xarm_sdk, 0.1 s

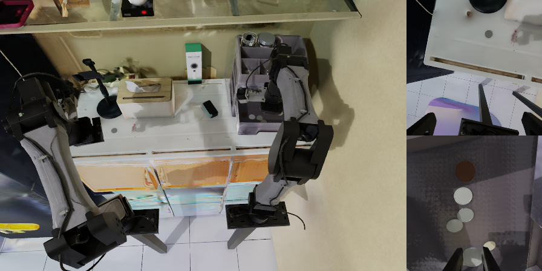R 316 -279 126, 20 -7 -98, 94 -26 21, 22. L 186 297 202, 40 8 -91, 21 -98 0, 92. Camera -178 -23 779, 52 -3 -85, -6 -100 0
right.set_servo_cartesian([316.5, -279.0, 125.8, 168.1, 0.6, 74.3])
right.set_gripper_position(204)
left.set_servo_cartesian([186.2, 296.9, 202.3, 179.8, -23.9, 12.3])
left.set_gripper_position(850)

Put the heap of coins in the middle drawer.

right.set_servo_cartesian([323.3, -282.3, 114.2, 166.1, -0.1, 74.8])
right.set_gripper_position(165)
left.set_servo_cartesian([186.1, 296.9, 202.3, 179.9, -23.9, 12.3])
